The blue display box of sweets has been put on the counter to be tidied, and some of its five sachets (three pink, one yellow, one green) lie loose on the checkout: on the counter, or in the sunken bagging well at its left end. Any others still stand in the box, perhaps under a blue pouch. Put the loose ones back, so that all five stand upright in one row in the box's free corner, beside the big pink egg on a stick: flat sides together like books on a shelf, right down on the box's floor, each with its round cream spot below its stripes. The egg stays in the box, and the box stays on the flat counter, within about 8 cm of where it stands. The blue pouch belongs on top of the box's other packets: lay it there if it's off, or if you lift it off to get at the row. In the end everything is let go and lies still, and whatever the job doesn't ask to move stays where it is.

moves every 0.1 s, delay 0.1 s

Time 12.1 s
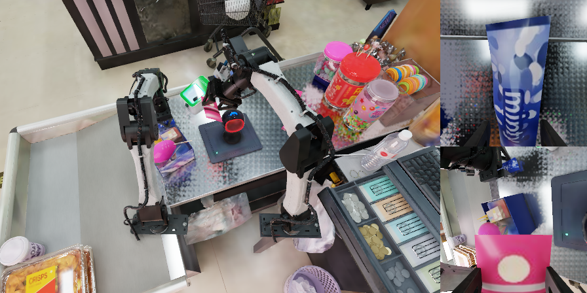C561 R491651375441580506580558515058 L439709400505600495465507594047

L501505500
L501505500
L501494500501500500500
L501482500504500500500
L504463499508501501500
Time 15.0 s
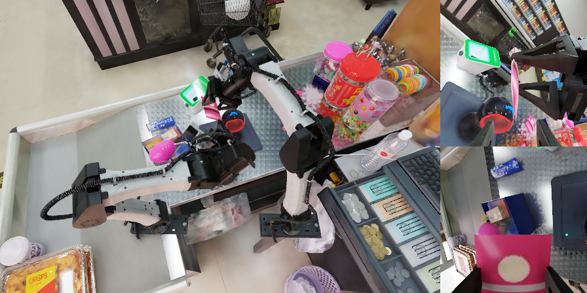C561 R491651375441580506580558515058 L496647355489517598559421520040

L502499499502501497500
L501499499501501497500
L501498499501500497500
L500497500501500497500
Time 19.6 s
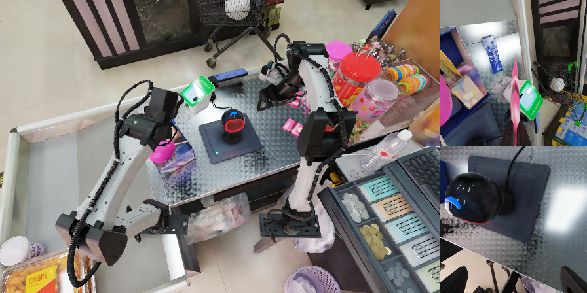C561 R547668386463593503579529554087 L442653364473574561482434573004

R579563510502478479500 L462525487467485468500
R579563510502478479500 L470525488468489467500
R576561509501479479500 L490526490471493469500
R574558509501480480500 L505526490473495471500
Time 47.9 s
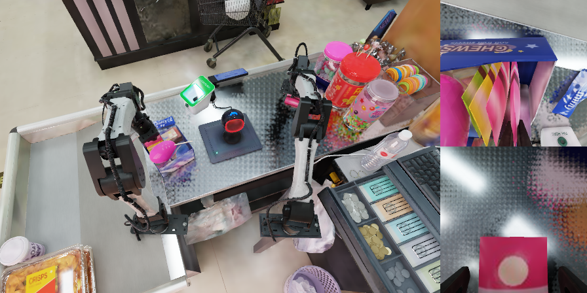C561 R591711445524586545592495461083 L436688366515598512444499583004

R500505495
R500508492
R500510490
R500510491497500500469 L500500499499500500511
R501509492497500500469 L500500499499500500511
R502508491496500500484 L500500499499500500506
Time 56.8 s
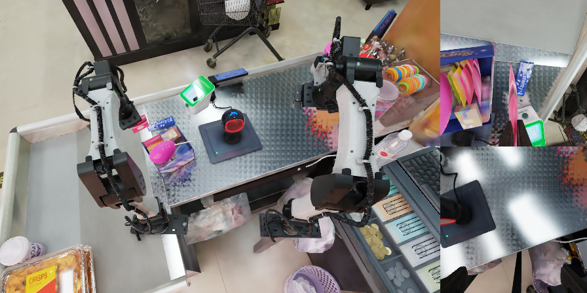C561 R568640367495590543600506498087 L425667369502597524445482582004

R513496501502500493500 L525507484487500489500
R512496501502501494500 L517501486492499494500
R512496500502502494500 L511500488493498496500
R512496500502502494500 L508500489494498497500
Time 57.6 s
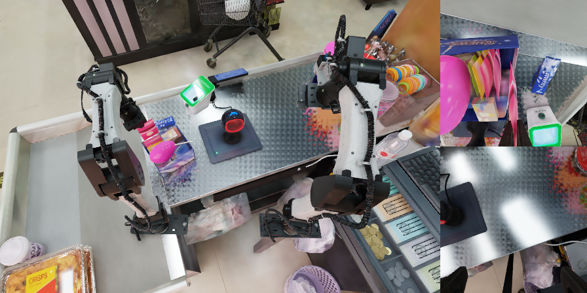C561 R571639368500589545600500499087 L430668367510598517444491582004

L504502491495500498500
L503502492496500499500
L502502494497500499500
L502502496
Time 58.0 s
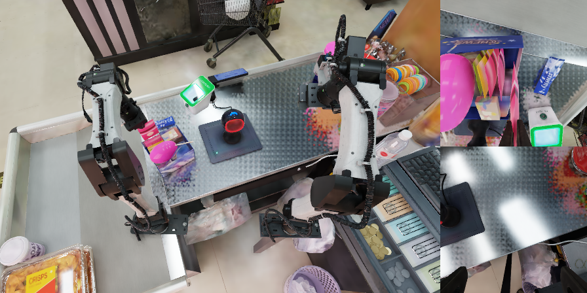C561 R572639368501589545600500499087 L430668366511598516443493582003

L502502496
L502502496
L501502496
L501502497
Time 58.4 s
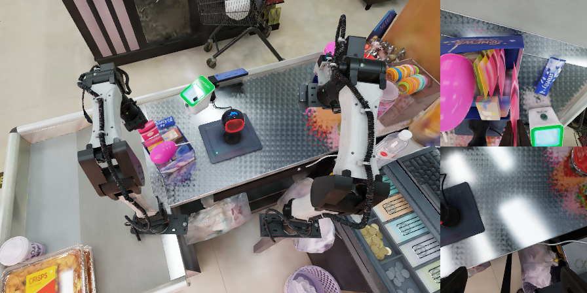C561 R572639368501589545600500499087 L431668366511598515443494582003

L501502498
L500502499
L500502499
hold
hold
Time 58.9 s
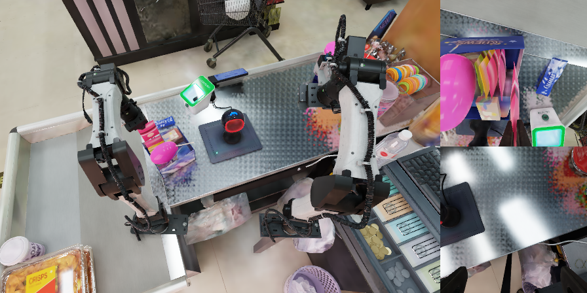C561 R572639368501589545600500499087 L431668365512598514443495582003

hold
L498500505
L497500508503500501500
L497500508503500502500
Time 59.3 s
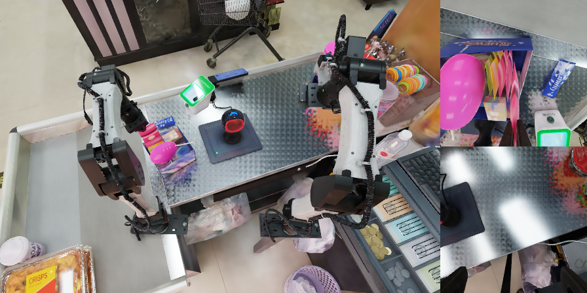C561 R572639368501589545600500499087 L432668363513599511443499582003

L498504506504501504500
L499507504504501505500
L499511503504501506500
L498508504506500507500
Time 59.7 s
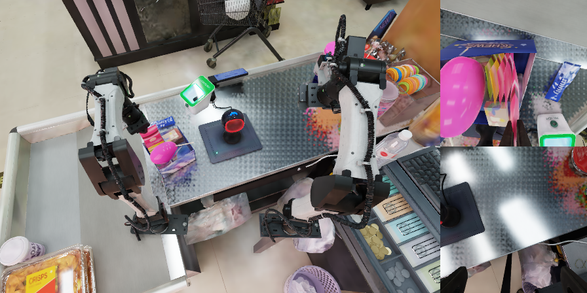C561 R572639368501589545600500499087 L433673363513599508445500583003

L497508504506500506500
L497508504506499505500
L496511505505498503500
L496514505504498503500
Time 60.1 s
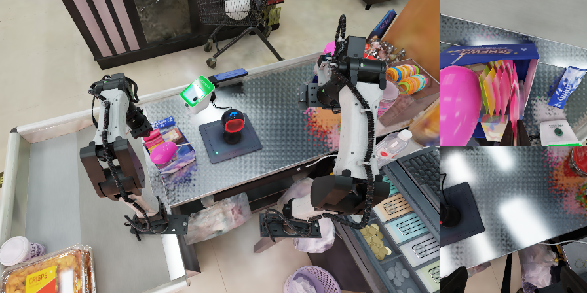C561 R572639368501589545600500499087 L433679363511599509446499584003

L496515505503498502500
L496516505502498501500
L496515503
L496516502501498501500
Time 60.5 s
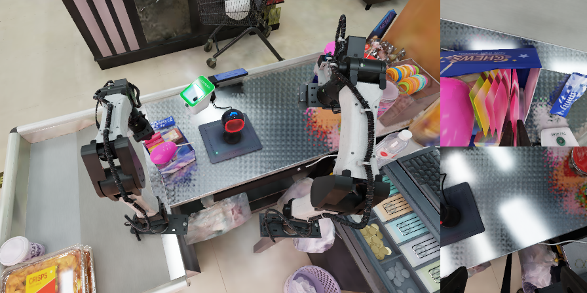C561 R572639368501589545600500499087 L433684364511599509446498584003

L496515501
L496514500500498500500
L497510499
L497508499
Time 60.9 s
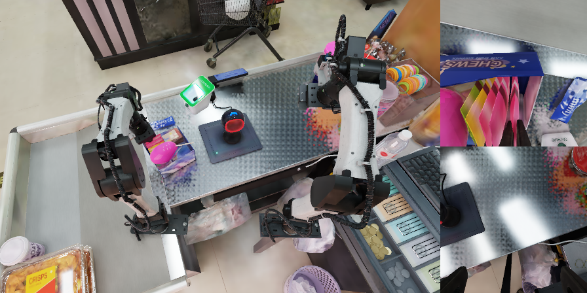C561 R572639368501589545600500499087 L433687364510599510446497584003

L498506499
L498506499
L498506499
L497506499
L498505499
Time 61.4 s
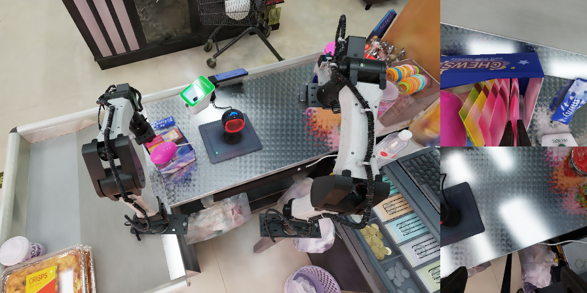C561 R572639368501589545600500499087 L433688364510599510446497584003

L498505499
L498505499
L498505499
L498505499
L498505499
L498505499
L498505499
L498505499
L498505499
L498505499499499500511
L498505499499499500511
L498503500500499501507
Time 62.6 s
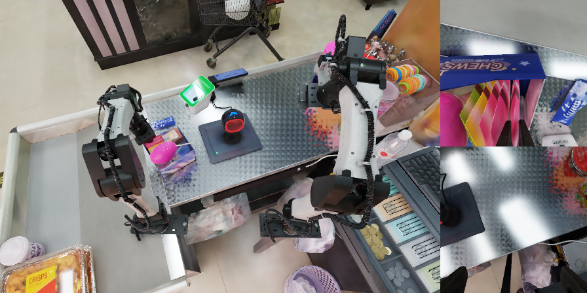C561 R572639368501589545600500499087 L433689363511599509446499584013

L497499502
L497497502
L498497502
L500490501504499501500
L502483500507499502500
L501472502511499503500
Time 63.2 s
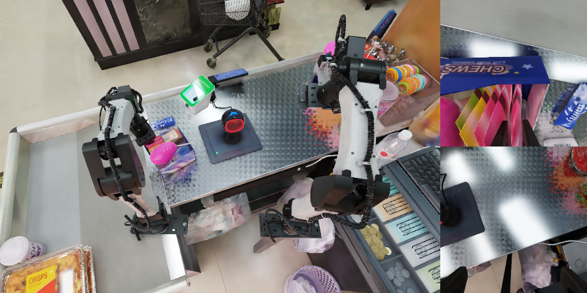C561 R572639368501589545600500499087 L433689363511599509445498584014

L499462505515500503500
L492470516512500503500
L486480526508500502500
L484495530502500501500
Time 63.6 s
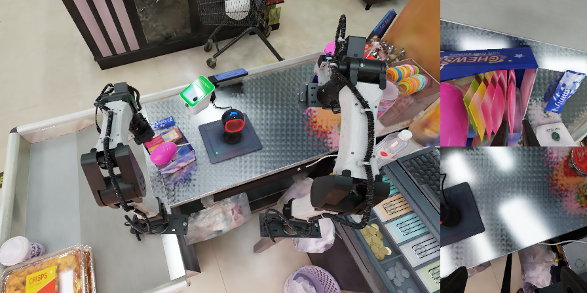C561 R572639368501589545600500498087 L432682366508598519444489582014

L485509527497501500500
L492520515493502499500
L496523508492503498500
L501511499496503499500
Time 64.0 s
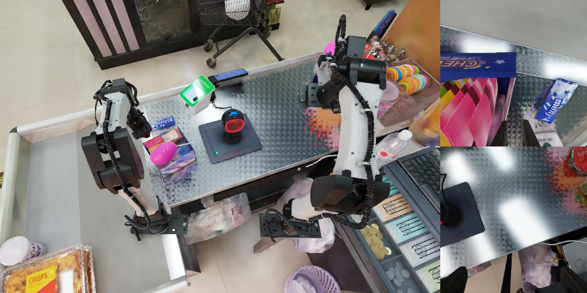C561 R572639368501589545600500498087 L429690370510599509443498582014

L505500493
L508493488502502501500
L511490484503502501500
L508487490504502501500
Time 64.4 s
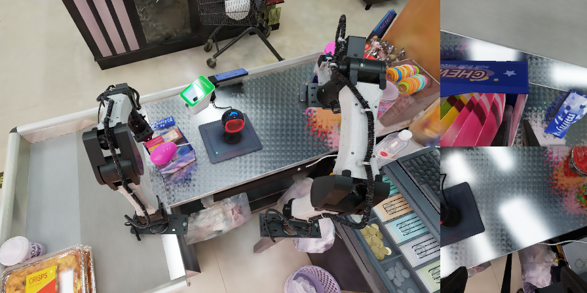C561 R572639368501589545600500498087 L430692366511599505443502582014

L506487497504502501500
L504491500503501501500
L504493500
L504493499
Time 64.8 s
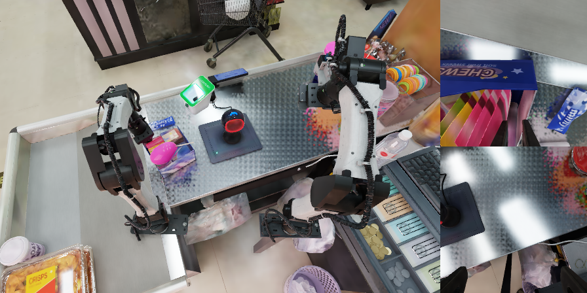C561 R572639368501589545600500498087 L431691365511599508444500583014

L504493499
L503494499
L502495499
L501498499
hold
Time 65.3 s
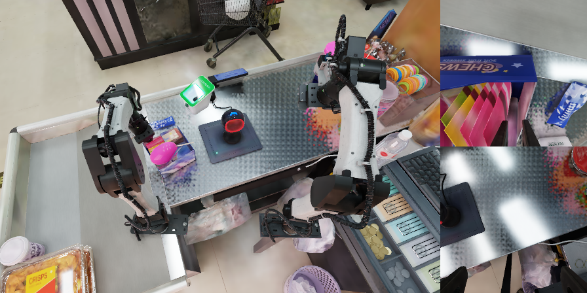C561 R572639368501589545600500498087 L431689366510599510444498583014

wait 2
L498492501503500501500
L497482503507500502500
L496471506511501503500
L495463508514501503500
L496466529507504501540
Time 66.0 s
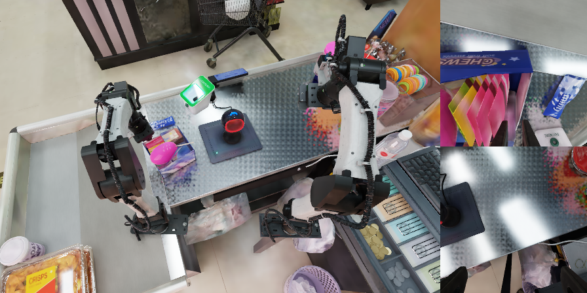C561 R572639368501589545600500498087 L431682366508598518444489582024

L497470550500507500540
L501495566493511499538
L507527564486514499519
L511550550484514499509
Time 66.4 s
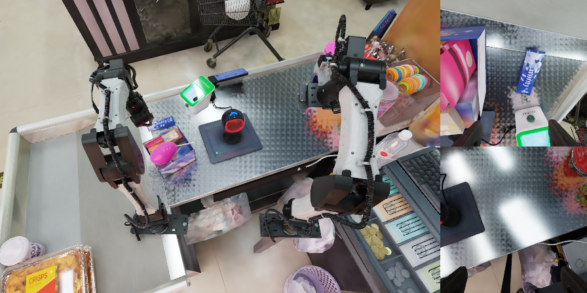C561 R572639368501589545600500498087 L430678386509598517450489586071

L511555543486513500500
L507543531491511501500
L504531524495509502500
L500517513497506502500
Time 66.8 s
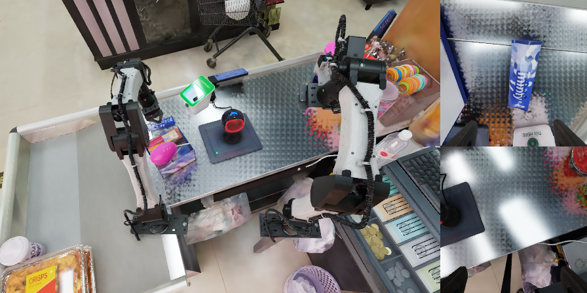C561 R572639368501589545600500498087 L434693397512599505459501591071

L497509508498504502500
L495507505499503502500
L495508503498503502500
L495509502498503502500
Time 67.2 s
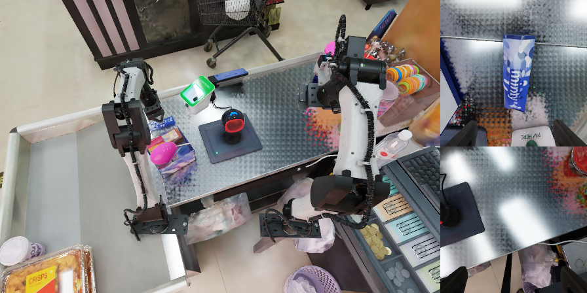C561 R572639368501589545600500498087 L434693399512599505460500592071

L495509502498503502500
L496508502498502502500
L496505502
L497502501
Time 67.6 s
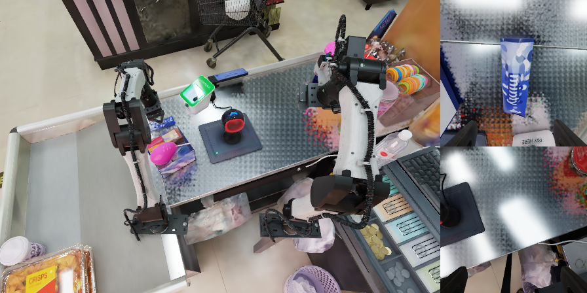C561 R572639368501589545600500498087 L434696399511599504462501592071

L498499500
L499499499
hold
hold
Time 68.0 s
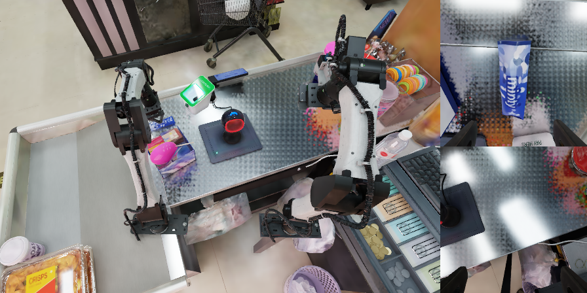C561 R572639368501589545600500498087 L433695399510599503462501593071

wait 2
L501510500500501500495
L502521500500501500495
L502530500500502500494
L502536501
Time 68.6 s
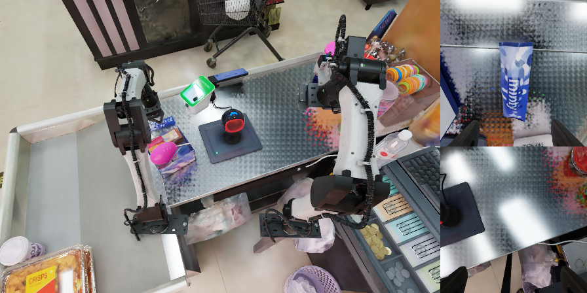C561 R572639368501589545600500498087 L434700398510599501462503593065

L502532505
L502528507503501500500
L501525507503501500500
L502523505
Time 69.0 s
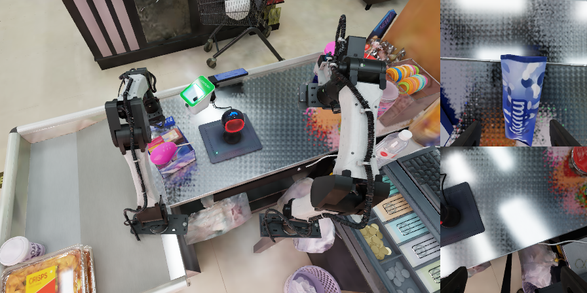C561 R572639368501589545600500498087 L434705398510599501463503593064

L502519504
L502515503
L502511503
L502510502
